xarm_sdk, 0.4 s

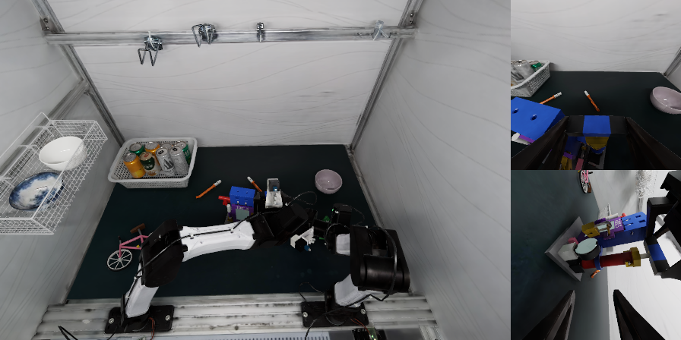R 286 -193 92, 45 87 -22, 35 5 93, 51. L 328 -115 197, 96 5 -27, 5 -100 -3, 71. Camera -138 -58 879, 65 -1 -76, -2 -100 -1
right.set_servo_cartesian([286.2, -192.9, 91.9, 103.2, -16.4, 148.9])
right.set_gripper_position(490)
left.set_servo_cartesian([328.5, -114.5, 197.0, -172.7, -74.2, -4.4])
left.set_gripper_position(684)

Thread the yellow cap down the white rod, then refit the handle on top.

right.set_gripper_position(496)
left.set_servo_cartesian([332.5, -114.2, 199.7, -173.2, -74.0, -3.8])
left.set_gripper_position(584)
